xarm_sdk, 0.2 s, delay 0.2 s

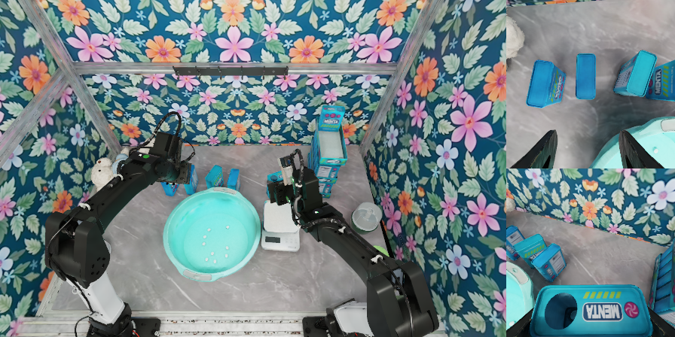R 397 -154 213, 84 32 -45, 36 -93 1, 80. L 447 185 181, 54 -5 -84, -10 -100 0, 59. Camera -112 -61 905, 63 -1 -78, -1 -100 0
right.set_servo_cartesian([397.0, -154.4, 213.5, 179.1, -63.5, 21.9])
right.set_gripper_position(725)
left.set_servo_cartesian([447.4, 185.1, 180.8, -179.9, -32.7, -5.7])
left.set_gripper_position(535)

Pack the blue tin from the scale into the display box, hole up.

right.set_servo_cartesian([423.1, -169.8, 271.5, 180.2, -63.0, 13.5])
right.set_gripper_position(631)
left.set_servo_cartesian([462.6, 130.2, 176.1, -179.4, -31.7, -7.0])
left.set_gripper_position(541)
